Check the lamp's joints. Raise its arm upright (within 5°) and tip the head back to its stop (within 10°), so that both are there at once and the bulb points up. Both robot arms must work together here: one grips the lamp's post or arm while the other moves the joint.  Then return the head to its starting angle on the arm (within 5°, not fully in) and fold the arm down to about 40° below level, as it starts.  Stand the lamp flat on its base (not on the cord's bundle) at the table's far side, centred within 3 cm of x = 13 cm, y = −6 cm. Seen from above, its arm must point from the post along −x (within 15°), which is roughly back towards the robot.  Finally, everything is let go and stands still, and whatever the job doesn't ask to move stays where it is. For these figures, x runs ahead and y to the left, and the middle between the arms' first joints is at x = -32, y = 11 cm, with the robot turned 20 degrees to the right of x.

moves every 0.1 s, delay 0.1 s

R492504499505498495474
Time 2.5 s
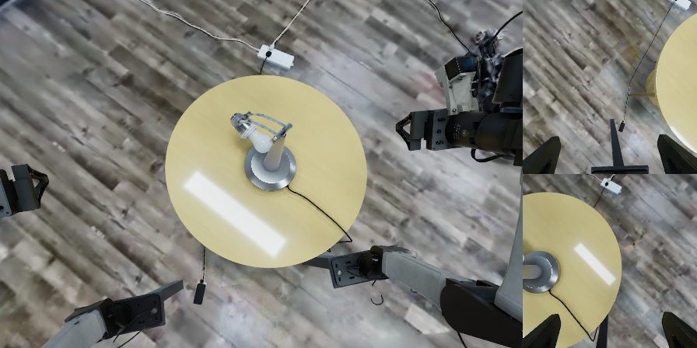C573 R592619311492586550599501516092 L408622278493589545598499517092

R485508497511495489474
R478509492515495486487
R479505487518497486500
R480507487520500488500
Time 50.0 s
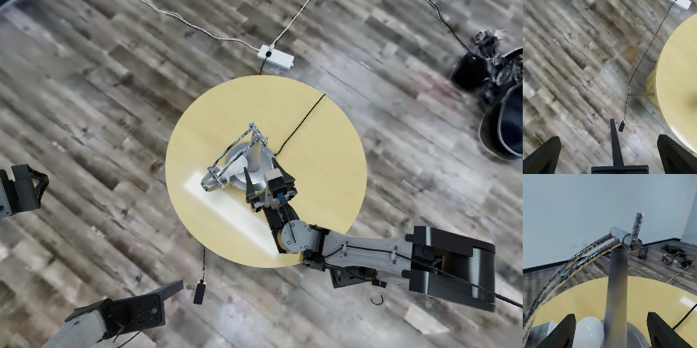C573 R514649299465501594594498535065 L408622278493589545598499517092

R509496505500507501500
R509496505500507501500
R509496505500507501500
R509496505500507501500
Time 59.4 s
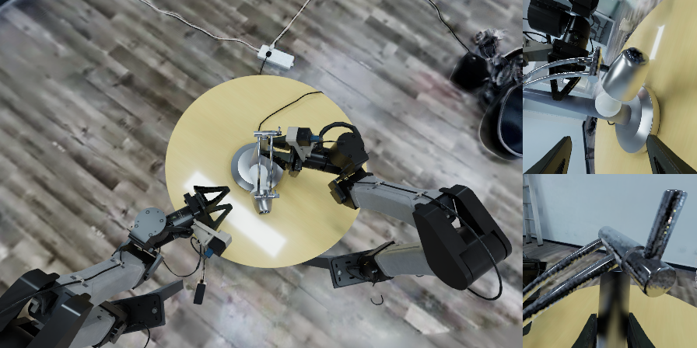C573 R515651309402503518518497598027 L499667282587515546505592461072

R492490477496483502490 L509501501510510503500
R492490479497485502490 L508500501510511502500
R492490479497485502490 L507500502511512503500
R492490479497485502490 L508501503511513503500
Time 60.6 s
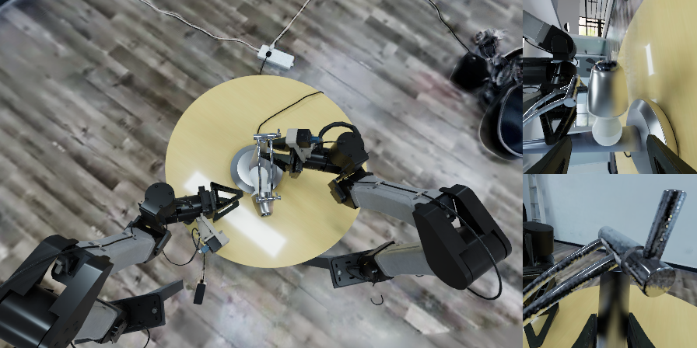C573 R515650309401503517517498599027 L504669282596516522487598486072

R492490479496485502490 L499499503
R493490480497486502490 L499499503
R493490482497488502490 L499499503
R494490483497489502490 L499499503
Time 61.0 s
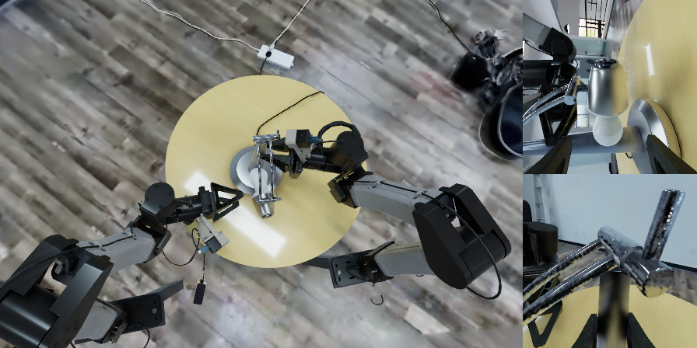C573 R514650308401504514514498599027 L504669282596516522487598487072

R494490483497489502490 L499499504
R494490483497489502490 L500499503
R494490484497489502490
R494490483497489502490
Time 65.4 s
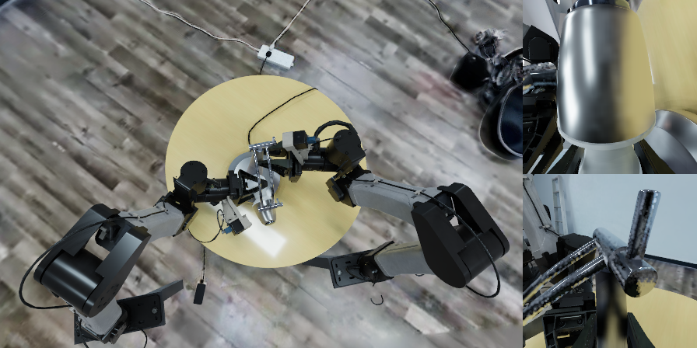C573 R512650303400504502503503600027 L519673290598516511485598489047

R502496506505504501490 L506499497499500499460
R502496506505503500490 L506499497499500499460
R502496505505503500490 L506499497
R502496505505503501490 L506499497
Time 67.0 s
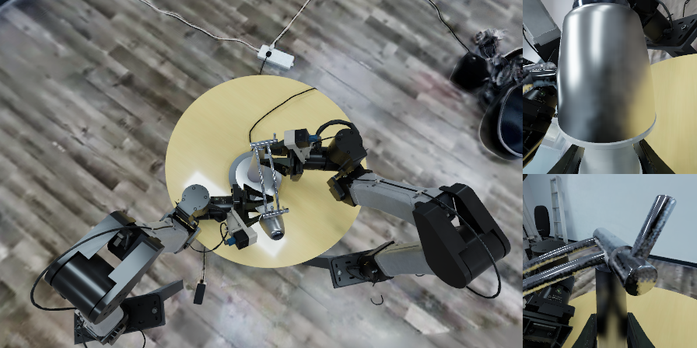C573 R513650304400504504504505600027 L524669276600505504498578437047

R499497501506501500490 L500492477460499497490
R499497501506501500490 L500492478459499497490
R499497500506501500490 L500492479459498497490
R499497499506500500490 L499491480458498498490
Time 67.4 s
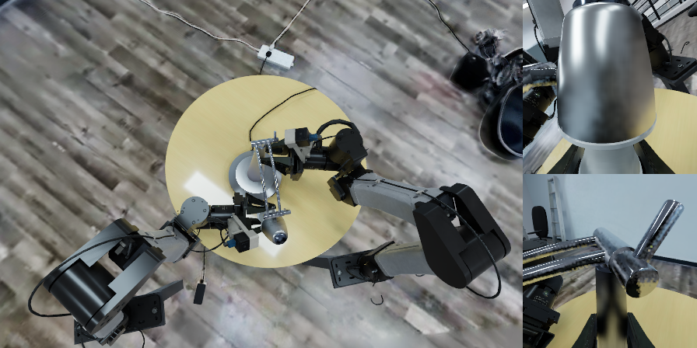C573 R514650305400504505506505600027 L525666270600501503502558419047

R499497499506500500490 L499490481459498498490
R499497499506500500490 L499488482459498497490
R499497498506499500490 L498488484459498497490
R498497497506499500490 L498487485459498497490
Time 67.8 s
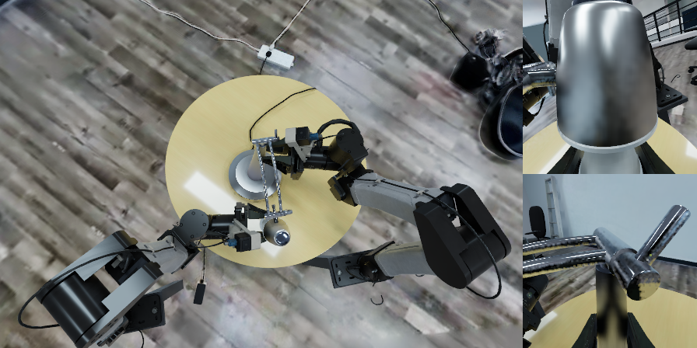C573 R514650306400504507507505600027 L526662264600498503504532405047

R498497497506499500490 L498485486460498497490
R498497496506498500490 L498484488460498496490
R498497495506498500490 L498483489460498496490
R497497494506497500490 L497483491460498496490
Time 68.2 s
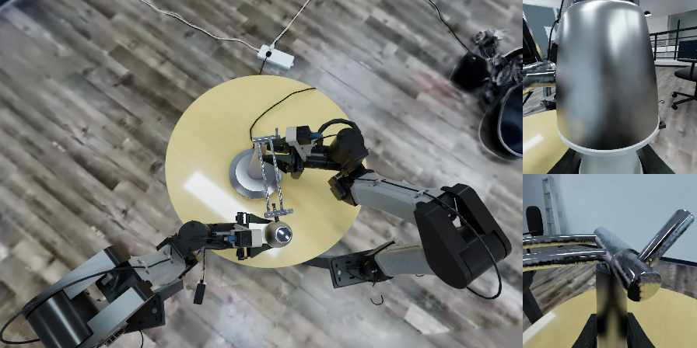C573 R514650307400504509509505599027 L527656259600494504504504400047

R497497493506497500490 L497482493460497497490
R497497493506496500490 L497482494460497497490
R496497493506496500490 L497482496460497496490
R496498492506496500490 L496483498461496496490
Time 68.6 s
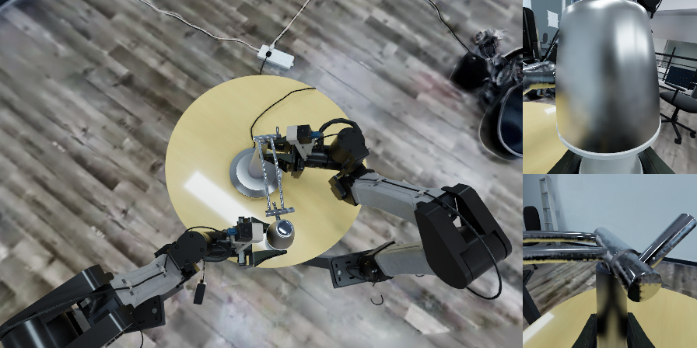C573 R515650307401504510510505599027 L528649255599492506503475403047

R495497492506496501490 L496482500461496496490
R495498491506496500490 L496481502461496496490
R495498491506495500490 L495480504461495496490
R495498490506495500490 L495479506462495496490
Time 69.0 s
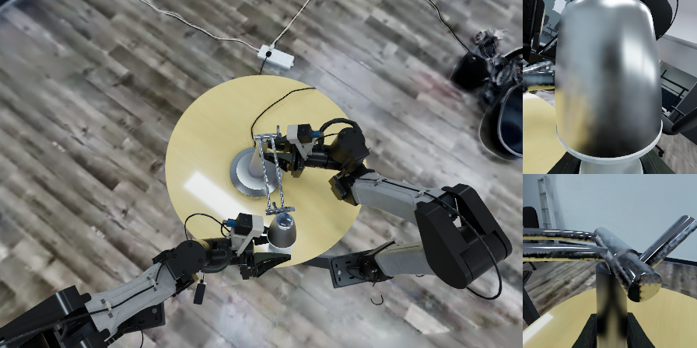C573 R515650308401504511511505599027 L529644252599491507502450413047

R495498490506495500490 L495478509463494495490
R495498490506495500490 L495479511464494495490
R496498490506495500490 L495480512464494495490
R496498489506494500490 L495479513463494495490
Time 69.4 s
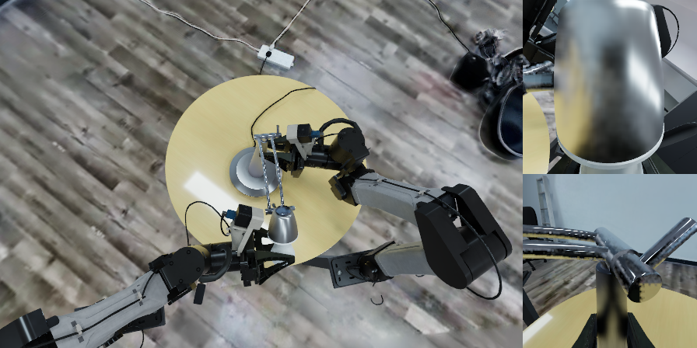C573 R515650308401504511512505599027 L529636251599490510499425434048

R496498489506494500490 L495479515464493495490
R495498489506494500490 L494479517464493495490
R495498489506494500490 L494487517472492496490
R495498489507494500490 L494489518474492497490
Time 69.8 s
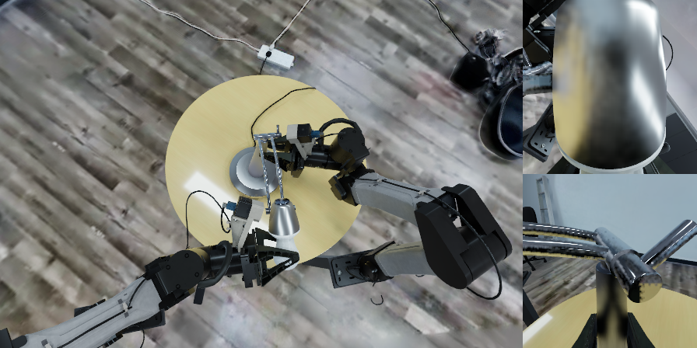C573 R515650308401504512512505599027 L529630251599490513497411454048

R495498489507494500490 L494491519475492498490
R495498489506494500490 L494489519476492497490
R495498488506494500490 L494493518481492498490
R495498488507494500490 L494496518482492499490
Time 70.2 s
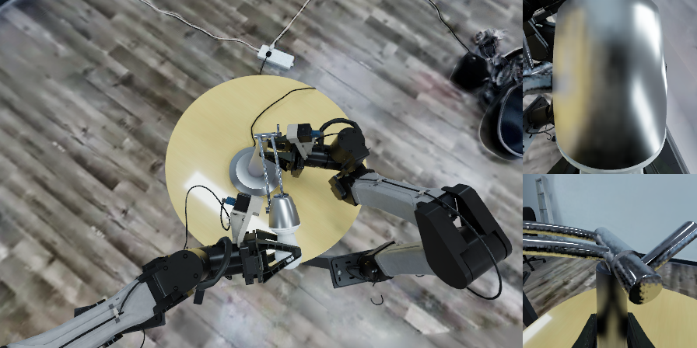C573 R515650308401504512512505599027 L530626252598490516494404472047

R495499488506494500490 L494497518482492499490
R495499488506494500490 L493494519482492499490
R495499488507494500490 L493494519482492499490
R495499488507494500490 L493496518484493499490
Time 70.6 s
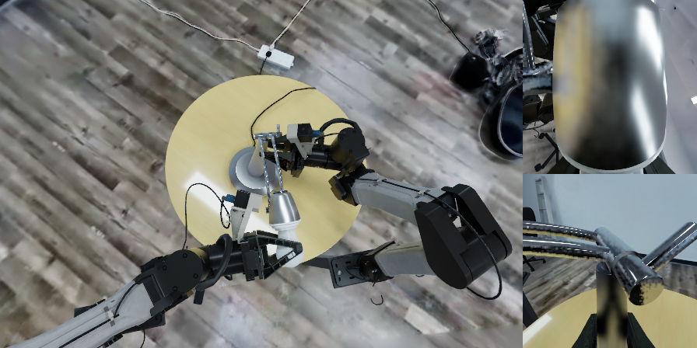C573 R515650308401504512512505599027 L530623253598490517493402483047

R495499488507493500490 L493500517487493499490
R495499488506494500490 L493504516488493500490
R495499488506494500490 L493505516488493500490
R495499488506494500490 L493505516488493500490
R495499488507494500490 L493505516488493500490
R495499488506494500490 L493505516488493500490
R495499488506494500490 L493505516488493500490
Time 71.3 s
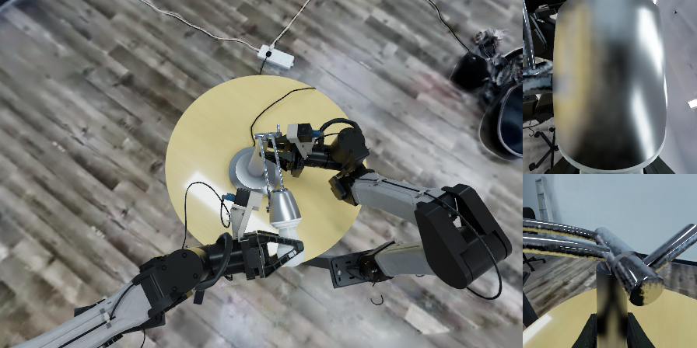C573 R515650308401504512512505599027 L530622253598490518493401485047

R496499488506494500490 L493506516489493500490
R496499489506494500490 L494506515490494500490
R497499489506494500490 L495507515491494501490
R497499489506494500490 L495508515492494501490
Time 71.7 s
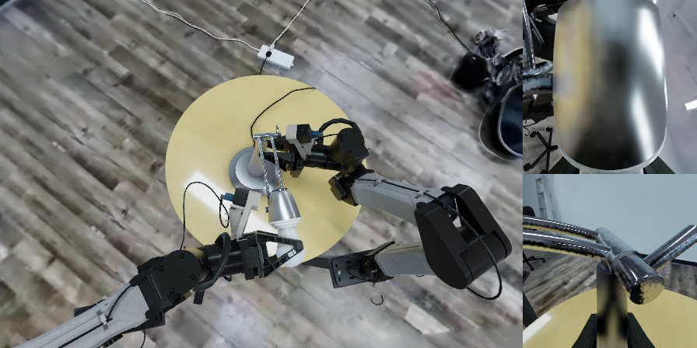C573 R514650308401504512512505599027 L529620253598490518492401488047

R497499489506494500490 L495509514492494501490
R497498489506494500490 L495510514493494501490
R497499489506494500490 L495510514493494501490
R497498489506494500490 L495510514493494501490
R497498489506494500490 L495511514493494502490
R497498489506494500490 L496511514493494502490
R497498489506494500490 L495510514493494501490
R497498489506494500490 L496497515493494501540
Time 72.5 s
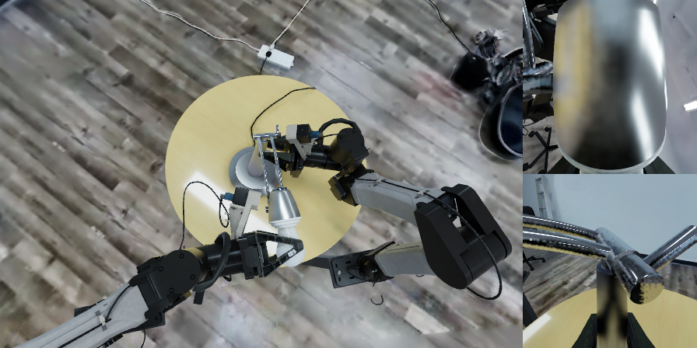C573 R514650308401504512512504599027 L529620253598490518492401488047

R497498489505494500490 L496485516493494501540
R497498490504494500490 L497468516499494501536
R500499497 L501441502511500498507
R501500501496500500490 L500440495516503497500
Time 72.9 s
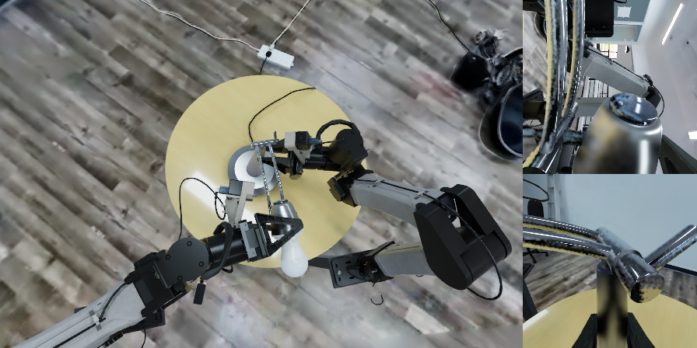C573 R513649305400503506506496600027 L529621261596504529502400507091

R501500502496501500490 L499435494522503497500
R501499502496501501490 L499421496528503496500
R500499502497501501490 L498425496529503494500
L497426496531502494500
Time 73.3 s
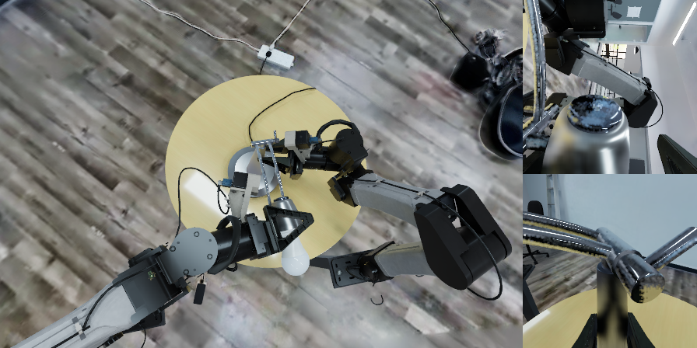C573 R513649305400504507507500600027 L530615262595509529508400505092

L497422501534501496500
L496427501532502495500
L496424506535501496500
L497434506533501498500
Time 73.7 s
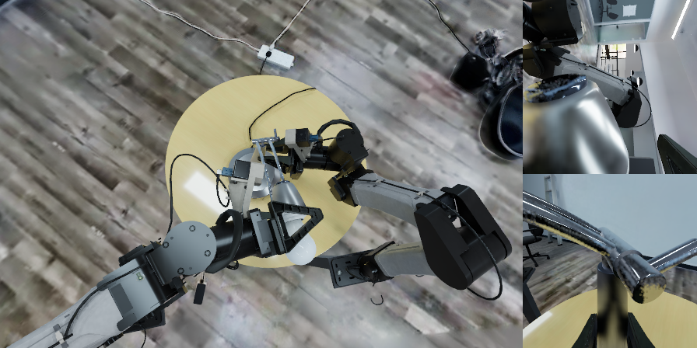C573 R514649306400503508508501600027 L530606263595509529510401497092

L497431512537501501500
R499501497 L496428518540501502500
R499501496 L496435515538501500500
R499501495501497500490 L495440518539501502500
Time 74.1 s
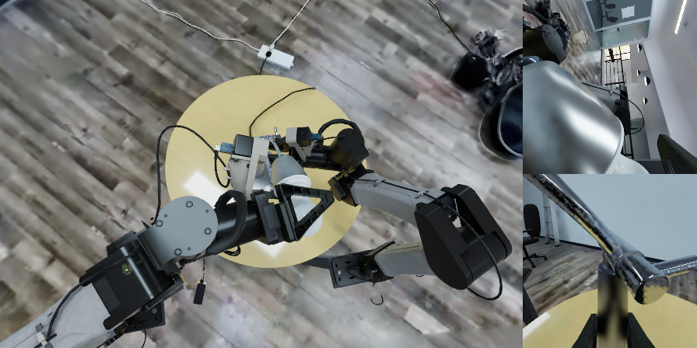C573 R514649307400503509509501600027 L530593271594509534516403481092

R499501496 L496446519538502505500
R498501496 L496449516536503503500
R498501495 L495452520538503504500
R498501495 L496455524538503506500
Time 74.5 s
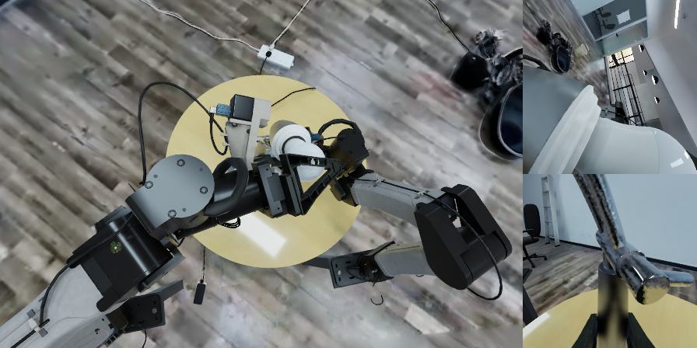C573 R514649307400503509509501600027 L529586280593510537523408467092

R498501495 L497458520536503505500
R498502495 L497463521537503506500
R498502495 L497466520536504507500
R499502496 L497467519535504506500
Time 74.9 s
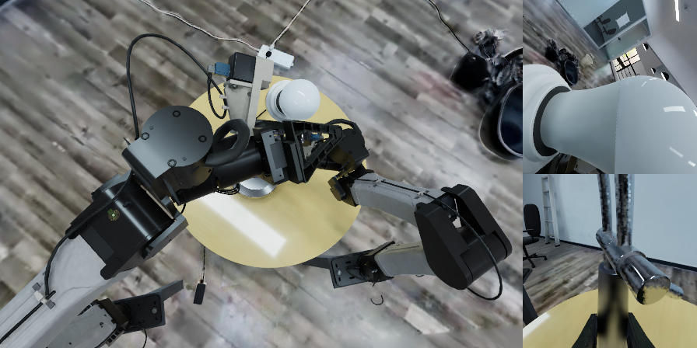C573 R514649307400503509509500600027 L528582292591510541530417453092

R499502496 L497471516533504506500
R498502496 L497476512530504506500
R499502496 L498479510528504506500
R499502496 L498480508526504505500
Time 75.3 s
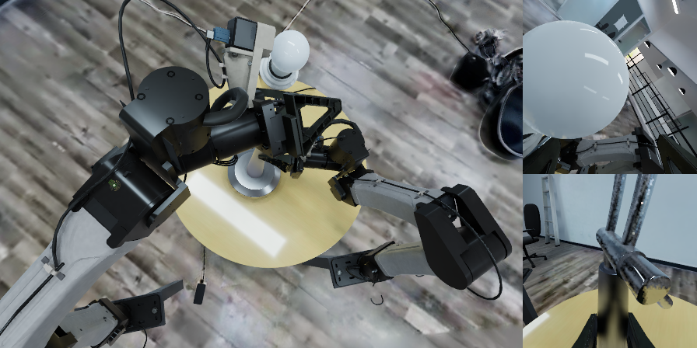C573 R514649307400503509509500600027 L527579299590508543534425443092

R499501496 L499482503523505504500
R499499497 L502490502520505505500
R499498499 L504493503519505505500
R499498499 L504493504519505505500
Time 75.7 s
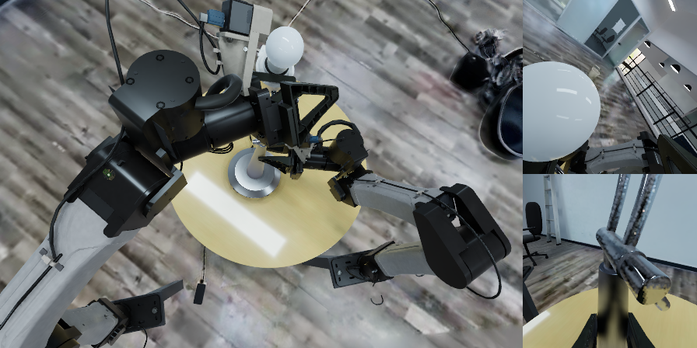C573 R514650306400503508508499600027 L526577302590506544535430438092

R499498499 L503492504518505505500
R499498499 L503491504518505504500
R499498499 L503491501518505504500
R499498499 L503490497517506504500
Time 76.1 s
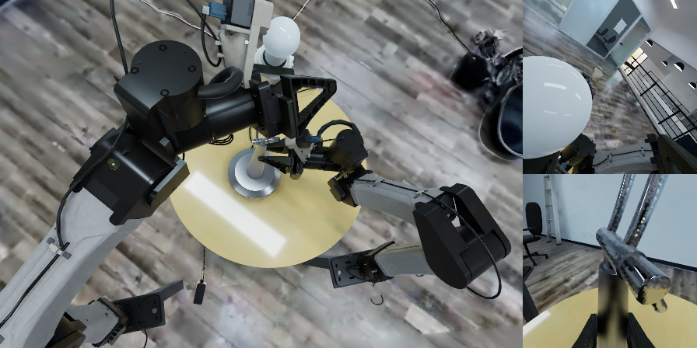C573 R514650306400503508508500600027 L526578305589507545538434435092

R499498499 L504490496516506503500
R499498499 L504489496516505503500
R499498499 L504489495515505503500
R499498499 L503489495515505502500
